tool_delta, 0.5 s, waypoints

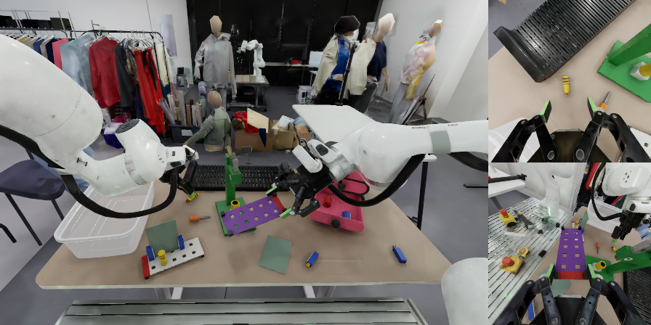R 96 409 470, -79 58 -20, -40 -25 88, 71. L -214 524 669, 26 90 34, 81 -1 -59, 84. Camera 589, 1 50 86, 100 -2 0

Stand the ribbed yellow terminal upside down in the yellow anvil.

R484500494503511521460 L503494504506501498501
